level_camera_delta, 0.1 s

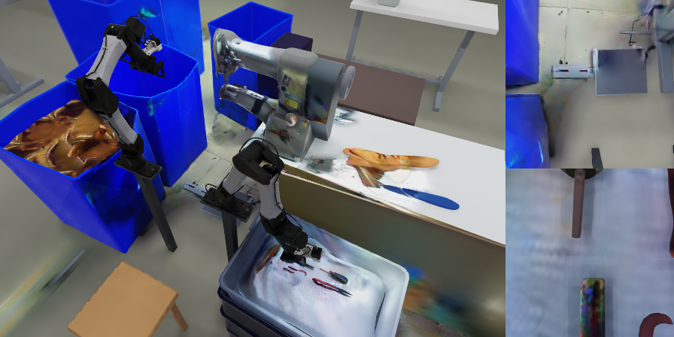R 185 1097 505, 51 82 -25, -45 1 -89, 11. L -423 715 1185, 24 88 41, 88 -2 -47, 92. Camera 1021, 0 75 66, 100 0 0

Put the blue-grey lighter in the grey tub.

R500500500500500500496 L500500500500500500501
